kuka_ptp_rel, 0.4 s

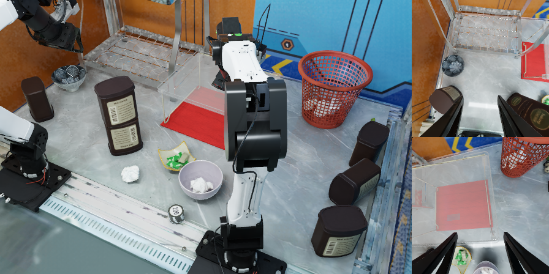R joints 30 85 76 -52 15 35, 338 -156 199, 54 1 -84, -13 -99 -10, 77. L joints 7 60 71 -65 1 1, 260 334 252, 58 5 -81, 9 -100 0, 57. Camera -437 -434 807, 66 32 -68, 44 -90 0

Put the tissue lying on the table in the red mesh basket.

R: PTP_REL {A1 8.02, A2 -2.71, A3 -3.87, A4 -1.08, A5 1.83, A6 4.30}
R: GRIP(78.4)
L: GRIP(57.4)
